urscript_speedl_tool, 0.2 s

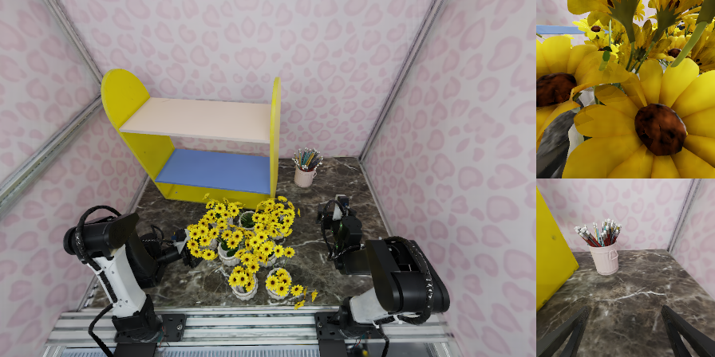R 253 687 421, 1 25 97, 100 1 -1, 94. L -248 756 308, 85 20 50, 51 -2 -86, 93. Camera 799, 0 77 64, 100 0 0

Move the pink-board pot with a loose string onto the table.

speedl(in_tool([0.000, 0.000, 0.000, 0.00, 0.00, 0.00]), a=5) # right
rq_move(0) # right
speedl(in_tool([0.021, 0.000, -0.026, 0.01, -0.03, -0.12]), a=5) # left
rq_move(0) # left
